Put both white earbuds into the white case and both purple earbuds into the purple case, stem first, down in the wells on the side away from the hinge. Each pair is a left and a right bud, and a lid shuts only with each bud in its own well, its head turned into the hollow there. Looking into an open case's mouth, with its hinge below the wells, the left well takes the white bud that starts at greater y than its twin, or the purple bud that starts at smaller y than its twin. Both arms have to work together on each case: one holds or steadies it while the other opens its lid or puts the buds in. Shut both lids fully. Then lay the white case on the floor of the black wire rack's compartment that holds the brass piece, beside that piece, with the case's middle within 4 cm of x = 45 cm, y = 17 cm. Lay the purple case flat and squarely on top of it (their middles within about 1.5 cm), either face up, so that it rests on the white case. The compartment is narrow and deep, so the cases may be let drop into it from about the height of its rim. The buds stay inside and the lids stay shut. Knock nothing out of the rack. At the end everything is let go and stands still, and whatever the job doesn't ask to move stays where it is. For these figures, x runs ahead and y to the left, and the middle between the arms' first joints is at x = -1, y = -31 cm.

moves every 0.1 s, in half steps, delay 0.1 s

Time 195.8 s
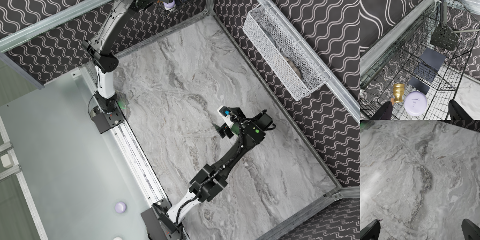C572 R546768341450558564572487569089 L493704450539555574588501453062

L474476413499514503509
L477484414499516503505
L485490437499514503500
L491504448497512504512
L493508456497508504512
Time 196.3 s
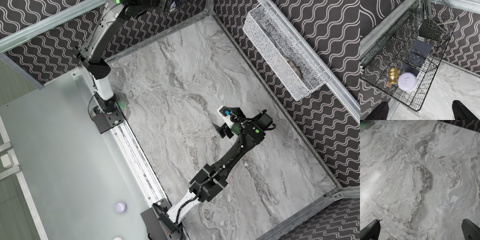C572 R546768341450558564572487569089 L489699438545554571585500447076

L493512456498508505506
L493504458499506503500
L488498466
L486496476
L487500477501500502509
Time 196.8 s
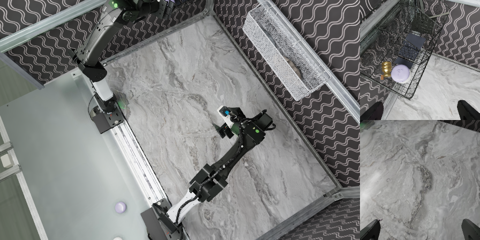C572 R546768341450558564572487569089 L490700432547556568582500443082

L488502479501500502509
L488504475501500502505
L485502474
L487498480
L488496486
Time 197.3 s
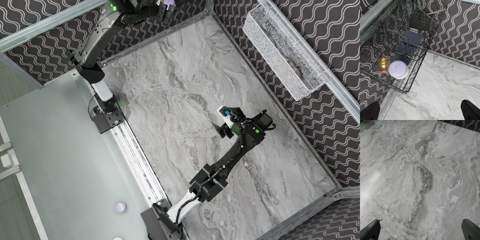C572 R546768341450558564572487569089 L489701428548556567582500442090

L489500492
L489500492
L489500492
L489500492
L492498493
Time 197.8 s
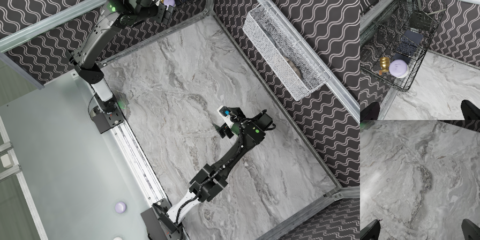C572 R546768341450558564572487569089 L488701428547556568582501443090

L495498496
hold
hold
hold
hold
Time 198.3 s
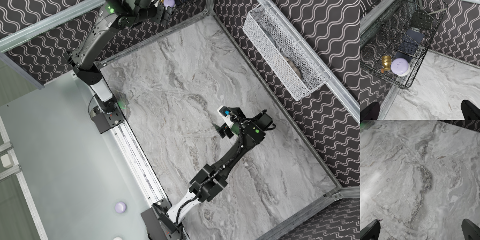C572 R546768341450558564572487569089 L488701427547556568582501443090

hold
hold
hold
hold
hold
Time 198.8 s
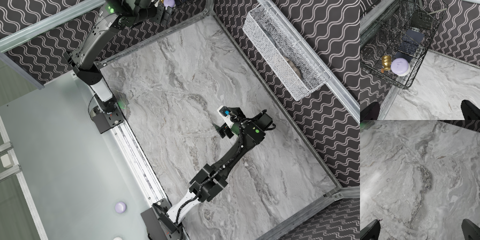C572 R546768341450558564572487569089 L488701427547556568582501443090

hold
hold
hold
hold
hold
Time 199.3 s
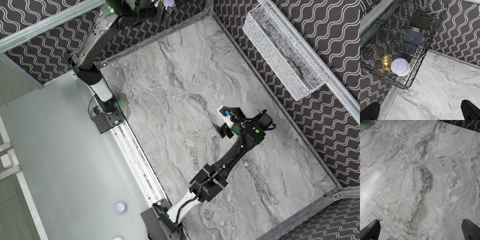C572 R546768341450558564572487569089 L488701427547556568582501443090

hold
hold
hold
hold
hold
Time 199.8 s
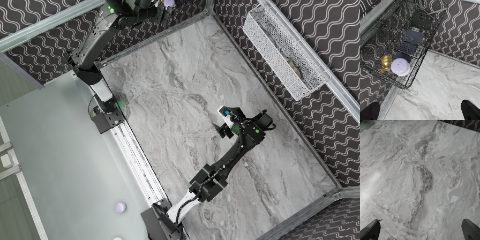C572 R546768341450558564572487569089 L488701427547556568582501443090

done
